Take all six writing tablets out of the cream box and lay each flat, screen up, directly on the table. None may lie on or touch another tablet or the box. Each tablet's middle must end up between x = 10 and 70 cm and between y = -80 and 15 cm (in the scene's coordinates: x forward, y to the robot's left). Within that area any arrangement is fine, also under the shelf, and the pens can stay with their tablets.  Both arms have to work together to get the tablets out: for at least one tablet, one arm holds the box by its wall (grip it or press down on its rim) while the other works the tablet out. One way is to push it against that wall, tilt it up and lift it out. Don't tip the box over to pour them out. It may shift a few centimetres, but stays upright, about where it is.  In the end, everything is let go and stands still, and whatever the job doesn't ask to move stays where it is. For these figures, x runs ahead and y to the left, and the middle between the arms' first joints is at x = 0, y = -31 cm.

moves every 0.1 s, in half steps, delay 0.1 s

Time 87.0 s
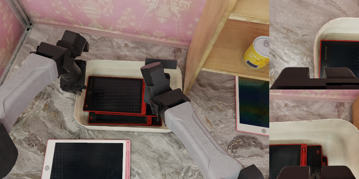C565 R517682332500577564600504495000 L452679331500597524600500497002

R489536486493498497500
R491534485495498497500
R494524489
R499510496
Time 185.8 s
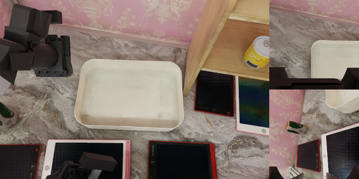C565 R447664260440552561565576500048 L452638329511583555599490495040

done
